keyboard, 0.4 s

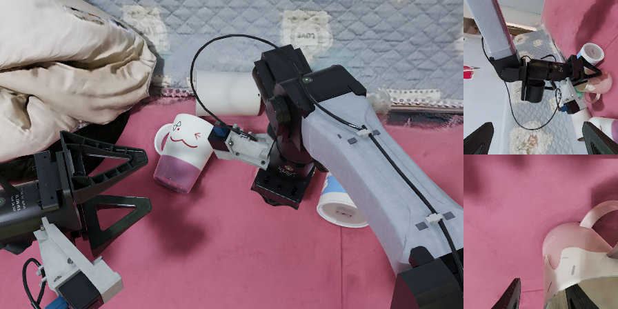R 69 652 219, -10 99 -6, 39 9 92, 46. L -97 453 154, 93 18 32, -11 97 -22, 92. Camera 744, 0 92 38, 100 0 0

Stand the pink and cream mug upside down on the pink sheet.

R> d1 x46
